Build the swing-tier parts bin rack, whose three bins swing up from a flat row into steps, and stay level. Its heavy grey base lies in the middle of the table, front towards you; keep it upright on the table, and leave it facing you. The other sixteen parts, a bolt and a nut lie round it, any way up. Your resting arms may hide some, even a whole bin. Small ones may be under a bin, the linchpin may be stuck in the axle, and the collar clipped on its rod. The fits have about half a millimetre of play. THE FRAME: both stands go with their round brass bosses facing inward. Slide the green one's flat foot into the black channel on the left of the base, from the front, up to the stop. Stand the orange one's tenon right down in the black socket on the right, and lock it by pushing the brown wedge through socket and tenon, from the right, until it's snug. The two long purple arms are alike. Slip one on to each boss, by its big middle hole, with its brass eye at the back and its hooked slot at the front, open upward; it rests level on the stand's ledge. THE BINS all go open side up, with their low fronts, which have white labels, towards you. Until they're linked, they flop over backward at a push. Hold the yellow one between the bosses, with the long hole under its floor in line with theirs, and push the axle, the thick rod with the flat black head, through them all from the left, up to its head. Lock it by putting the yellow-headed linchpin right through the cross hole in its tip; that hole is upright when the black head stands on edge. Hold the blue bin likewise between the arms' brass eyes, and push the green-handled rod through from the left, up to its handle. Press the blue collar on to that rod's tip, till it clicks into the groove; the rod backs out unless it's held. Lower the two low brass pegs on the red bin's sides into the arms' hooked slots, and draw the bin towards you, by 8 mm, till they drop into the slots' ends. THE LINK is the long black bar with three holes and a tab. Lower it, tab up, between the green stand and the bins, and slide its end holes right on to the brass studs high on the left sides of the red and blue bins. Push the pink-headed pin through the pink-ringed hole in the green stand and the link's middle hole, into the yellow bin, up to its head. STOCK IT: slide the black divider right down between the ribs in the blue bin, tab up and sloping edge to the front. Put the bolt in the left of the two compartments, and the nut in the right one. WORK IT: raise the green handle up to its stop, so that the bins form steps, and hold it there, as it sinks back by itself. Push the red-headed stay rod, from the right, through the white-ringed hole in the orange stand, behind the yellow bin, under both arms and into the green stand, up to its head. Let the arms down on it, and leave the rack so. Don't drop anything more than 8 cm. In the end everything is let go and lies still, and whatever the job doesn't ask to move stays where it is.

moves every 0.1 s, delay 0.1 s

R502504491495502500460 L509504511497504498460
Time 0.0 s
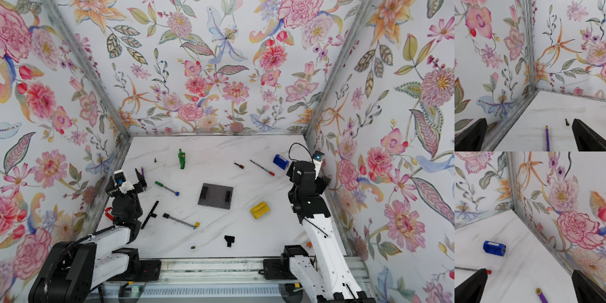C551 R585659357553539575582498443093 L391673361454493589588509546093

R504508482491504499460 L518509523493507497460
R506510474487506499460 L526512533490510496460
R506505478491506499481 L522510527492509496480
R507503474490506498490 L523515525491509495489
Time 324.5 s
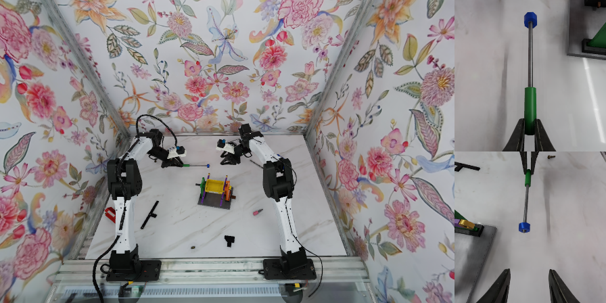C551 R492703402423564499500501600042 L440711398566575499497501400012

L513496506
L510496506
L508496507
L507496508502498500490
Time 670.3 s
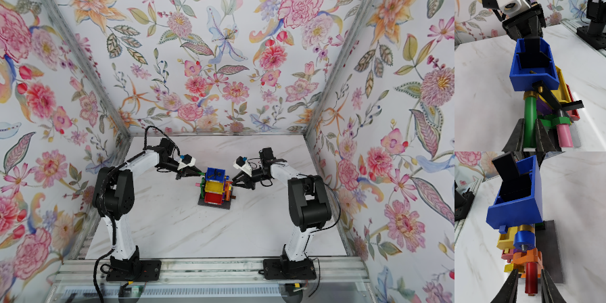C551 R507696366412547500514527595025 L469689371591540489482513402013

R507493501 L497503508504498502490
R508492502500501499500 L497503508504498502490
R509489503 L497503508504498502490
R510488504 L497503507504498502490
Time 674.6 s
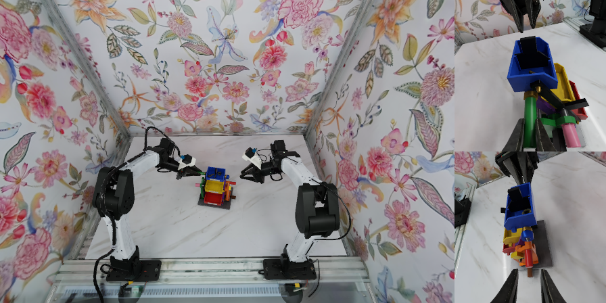C551 R517684368414551509526528593025 L469690372591540490483515403013

R528507493482522492500 L498501502501500503490
R528508494482523493500 L498501502502500503490
R527509494482523493500 L498501501501500503490
R527509494482524494500 L498501502501500503490
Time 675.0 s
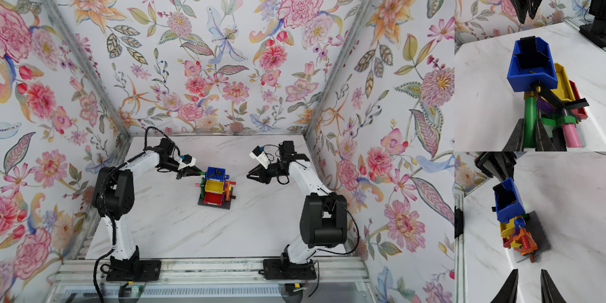C551 R525682367420558519546537581025 L469690372591540490483515403013

R527509493483525494500 L498501502
R528509492484525495500 L498501501
R528509493484526495500 L498501502
R528509493485526496500 L498501502
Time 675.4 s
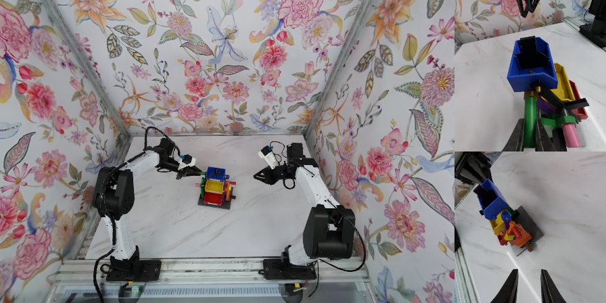C551 R533682365428563528562543565025 L469690372591540490483515403013

R527510493485526497500 L498501502
R527510492486527497500 L498501501
R528510492487527498500 L498501501
R520511495490520498500 L499501501
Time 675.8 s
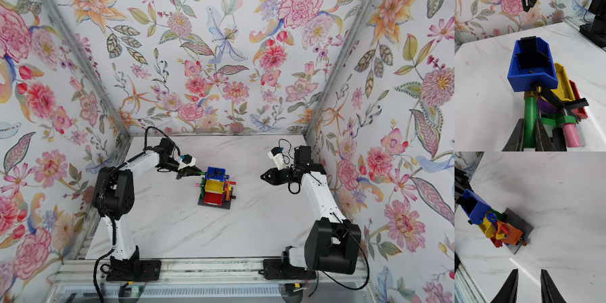C551 R542681362439569538578547540025 L469690372591541490483514402013

R519510496491519499500 L499501501
R517511496491517499500 L498501502
R518510495492517499500 L498501502
R514509497494513499500 L498501502
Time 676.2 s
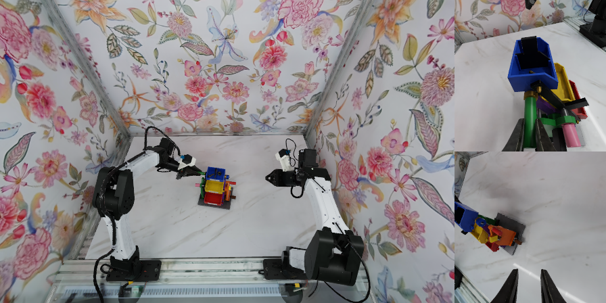C551 R547681360446572544584549523025 L469690372591541490483514402013

R512510497494512499500 L499501501
R512511497494511499500 L499501501
R513510496495512499500 L499501501
R513509496495512499500 L499501502
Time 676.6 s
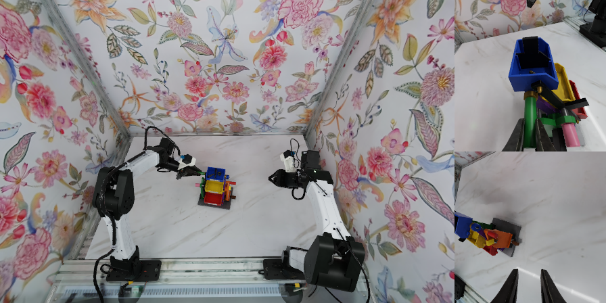C551 R550681359450573547586550512025 L469690372591541490483514402013

R512509496495512499500 L499501502
R510509498496510499500 L498501501
R508510499496507499500 L499501502
R506510500497504499500 L499501501
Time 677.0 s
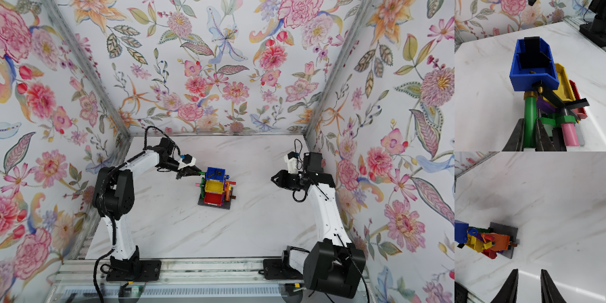C551 R552680358454574549586551504025 L469690372591541490483514402013

R505510501498503499500 L499502501
R505510501498503498500 L499501502
R504509501498502498500 L499502502
R504509501498502498500 L499501501
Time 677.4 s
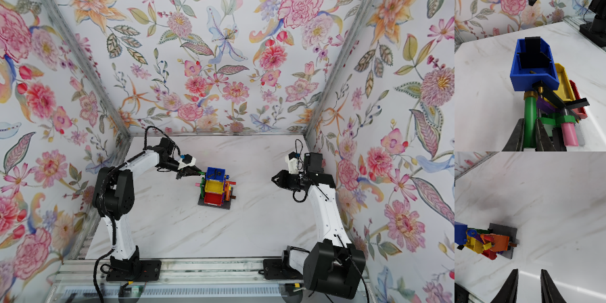C551 R553681358455575549586551502025 L469690372591541490483514402013

R504509501 L499501501
R504509501 L499501502
R504509501 L499502502
R504509501 L499501502
R504509501 L499502502
R503508501 L499501502
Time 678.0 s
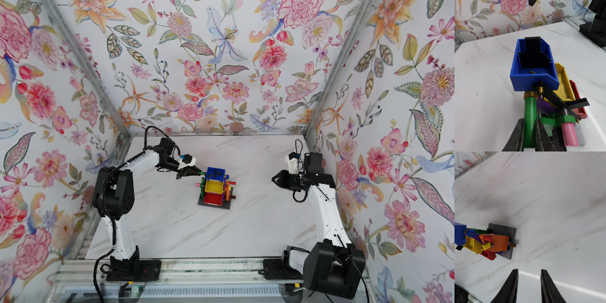C551 R553681358456575549586550501025 L469690372591541490483514402013

R502506501 L499502502
R502503502 L499501502
R501502503 L499501502
R501502503 L499501501
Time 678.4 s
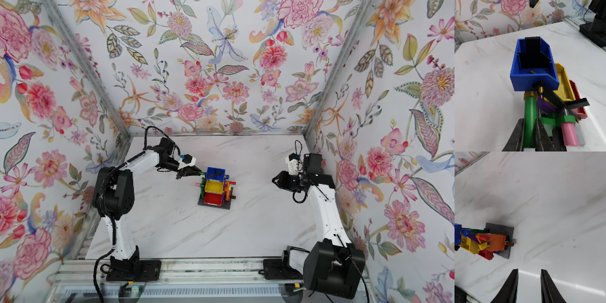C551 R554682357457576549587549499025 L469690372591541490483514402013

R501502503 L499502502
R500502503 L499502502
R501502503 L498502502
R501502503 L499501502
R500502503 L499501501
R500502503 L499501501
R500502503 L499502501
R500502503 L499502501
R500502503 L499502501
R500502502 L499501501
L499502501
L499502501
L499501502
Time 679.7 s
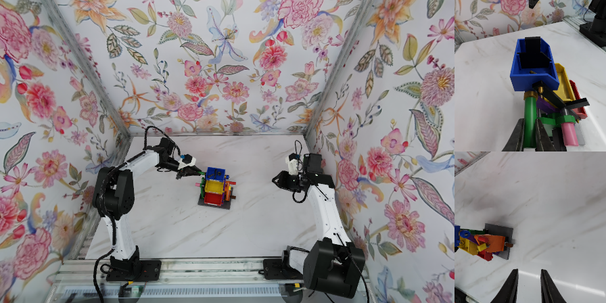C551 R554683358457576549587549499025 L469690372590541490483514402013

L499501502
L500501501501500501490
L501500500500500500490
L501500500500500500527
L500500501500500500527
L500500501500500500521
hold
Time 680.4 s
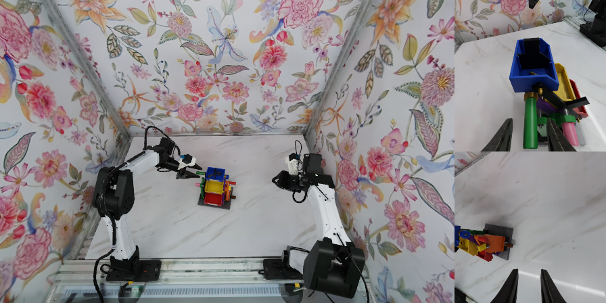C551 R554683358457576549587549499025 L469690372591541490483515403038

hold
hold
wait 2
L494499501
L490497501
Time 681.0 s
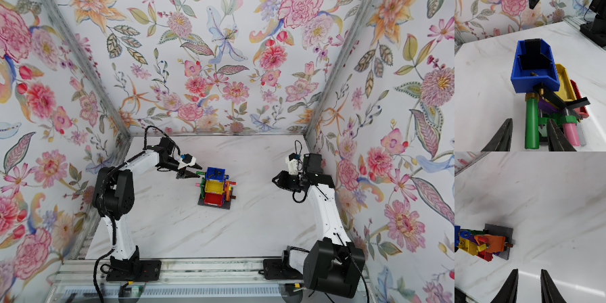C551 R554683358457576549587549499025 L469689372591541491483515403038

L488496501
L488500500
L488502499
L489504498497500500500
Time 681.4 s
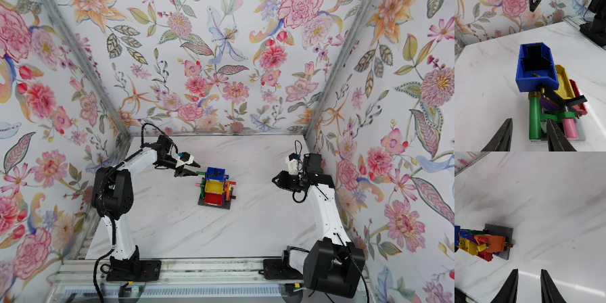C551 R554683358457576549587549499025 L467686373590542491483517403038

L489503499497500500500
L489503500497500500500
L489503500496500500500
L492506499496500500500
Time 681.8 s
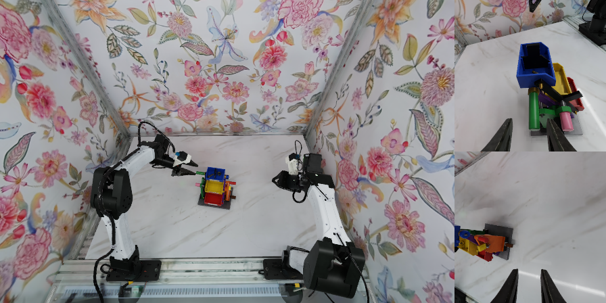C551 R554683358457576549587549499025 L464685373590542491483518403038

L494507498496500500500
L496508497496500500500
L497508498496500500500
L497508499496499500500
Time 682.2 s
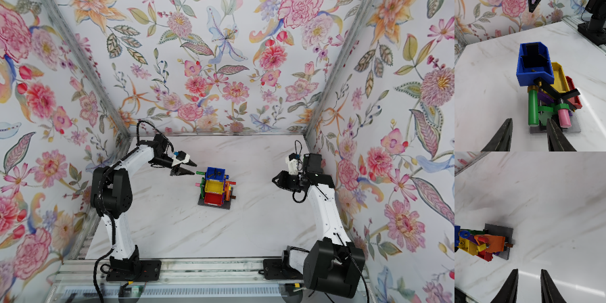C551 R554683358457576549587549499025 L463684373590542491482517403038

L497508499496499500500
L497508500497499500500
L497508500497499500500
L497508500497499500500
L497508500497499500500
L497508500497499500500
L497508500497499500500
L497508499497499500500
L498507499497500500500
L499506498497500500500
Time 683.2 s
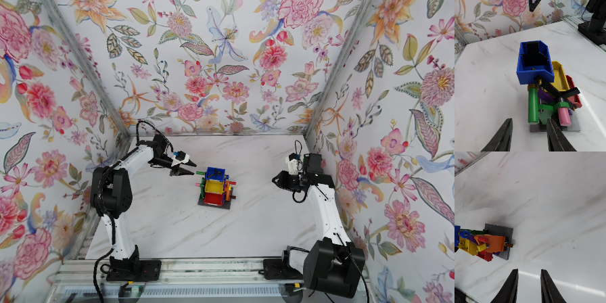C551 R554683358457576549587549499025 L463685373590542491483517403038

L500504499
L500502498
L500502498
L500502498
L500502498
L500502498
L500502498
L500502498
L500501498
L500501499
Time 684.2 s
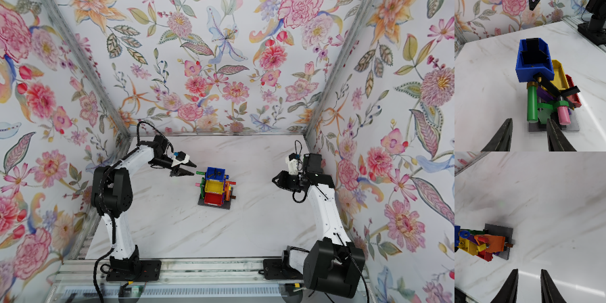C551 R554683358457576549587549499025 L463686373590542491483515403038

hold
hold
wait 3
L490490498496496502500
L481479497492492505500
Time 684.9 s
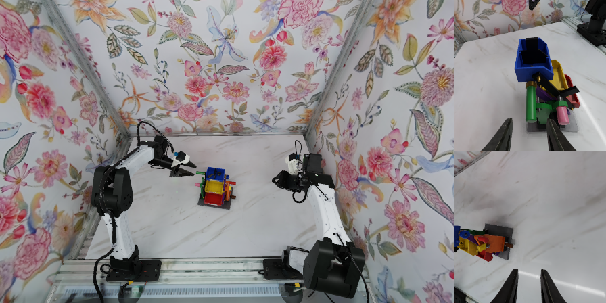C551 R554683358457576549587549499025 L463686373590542490483514402038

L476479496488488508500
L476478494487485510500
L478479492488483512500
L479483490488482512500
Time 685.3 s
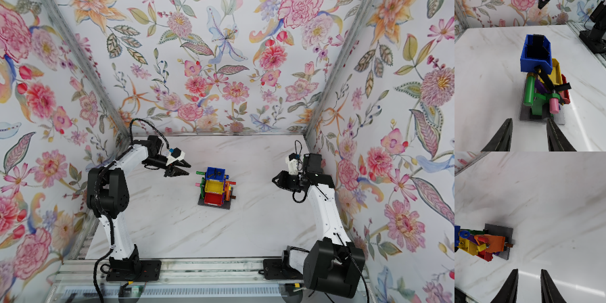C551 R554683358457576549587549499025 L456684372589544494494499400038

L478490491487480513500
L477494495487479513500
L477495497487479512500
L477494498488478511500
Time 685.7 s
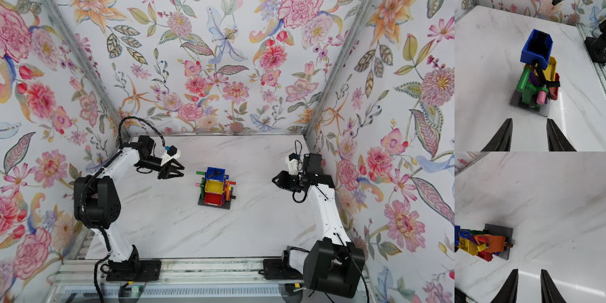C551 R554683358457576549587549499025 L451681368586552501512483402038

L477495497489477511500
L477495496490477511500
L477494497491476510500
L476494499492476509500
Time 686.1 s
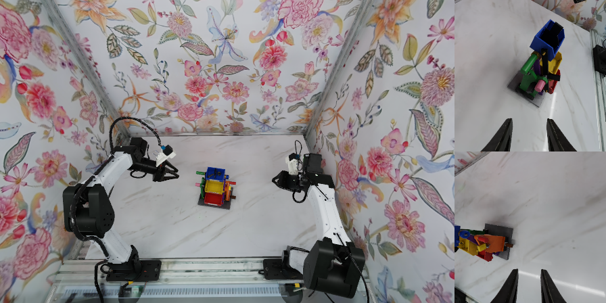C551 R554683358457576549587549499025 L445681365581559509532469411038

L476495499492475508500
L476496500492474508500
L476496499492474508500
L476495500493474507500
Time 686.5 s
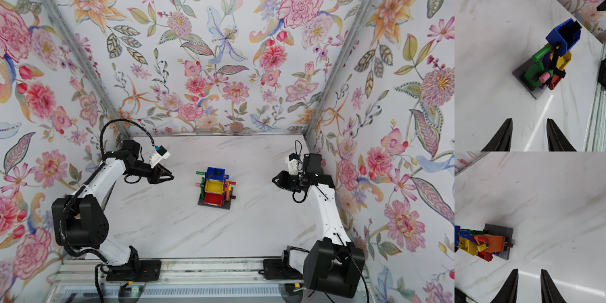C551 R554683358457576549587549499025 L440681362576563517550461423038

L476495500494473506500
L475496500494473506500
L475496500495472506500
L475495501496472505500
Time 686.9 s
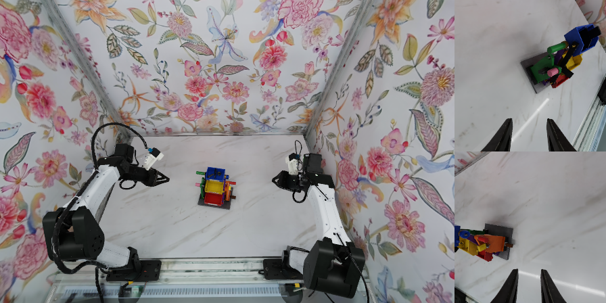C551 R554683358457576549587549499025 L435681359569568525567453443038

L475496500497472504500
L474496501497472504500
L480495504500479504500
L481494505501480504500
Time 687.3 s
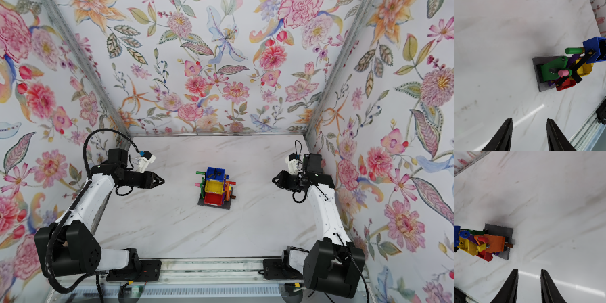C551 R554683358457576549587549499025 L429682356560572534580449468038

L481495505501481504500
L480495504501481504500
L483493506503485504500
L485493506504486504500
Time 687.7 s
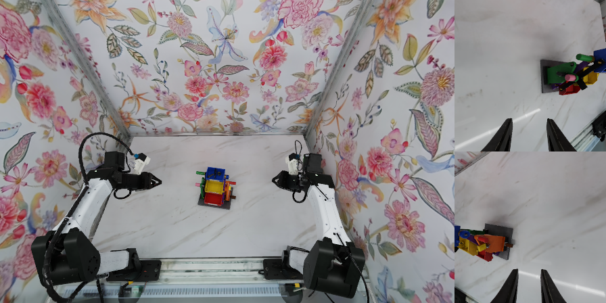C551 R554683358457576549587549499025 L426683355555574539583447483038

L485494505504486504500
L483494504504484504500
L482493505504484504500
L484492507505487504500
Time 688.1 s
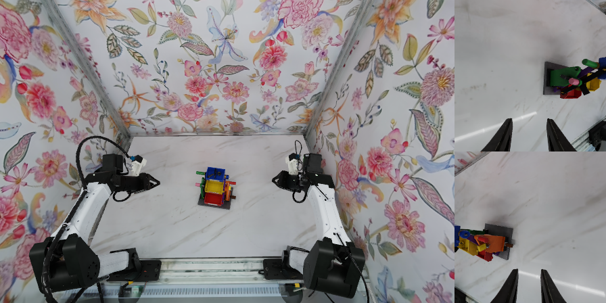C551 R554683358457576549587549499025 L424683354551575542584446494038

L487492508505491505500
L489492508506493505500
L490492508506495505500
L491492508507496505500
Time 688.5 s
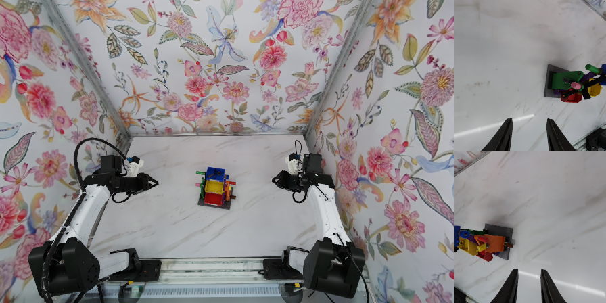C551 R554683358457576549587549499025 L422683354549575544584445500038

L491491508507496505500
L491491508507496505500
L491492508507496506500
L492491508507496506500
L491492508507497506500
L492491507507497505500
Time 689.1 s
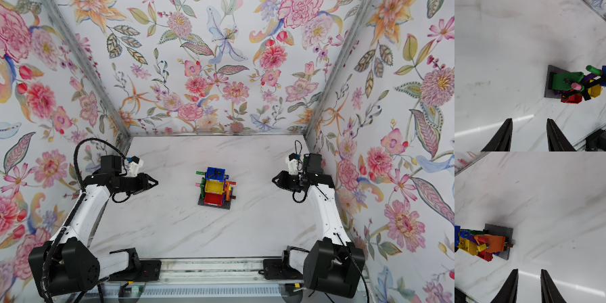C551 R554683358457576549587549499025 L422683354549575544584445501038

L492491507507497505500
L492491507507497505500
L492491507507497505500
L492491507507497505500
L493492507506497505500
L495496505504498504500
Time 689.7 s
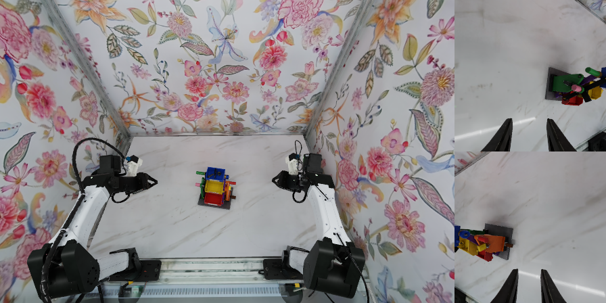C551 R554683358457576549587549499025 L421682354546575548585447500038

L497499503502499502500
L498500502
hold
hold
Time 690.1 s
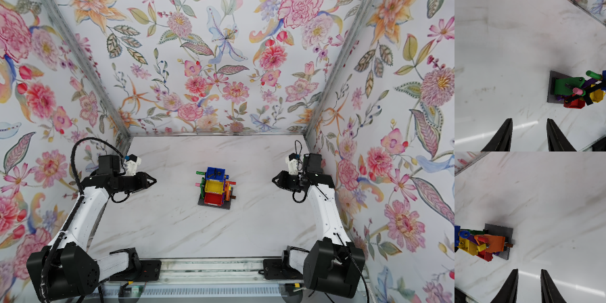C551 R554683358457576549587549499025 L420681355545574550586449500038

hold
hold
hold
hold
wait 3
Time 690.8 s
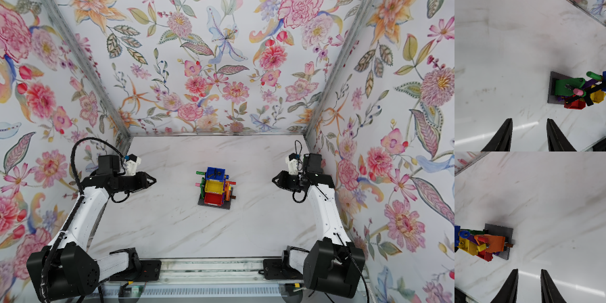C551 R554683358457576549587549499025 L420681356544574550586449500038

hold
hold
hold
hold
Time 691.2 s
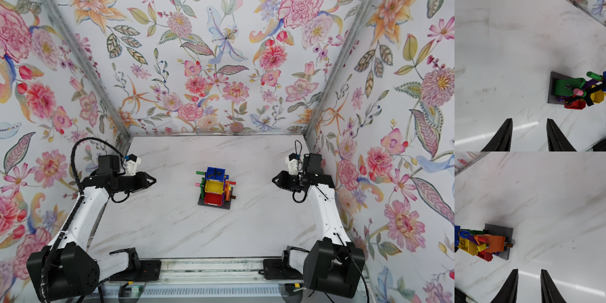C551 R554683358457576549587549499025 L420681356544574550586449500038

done
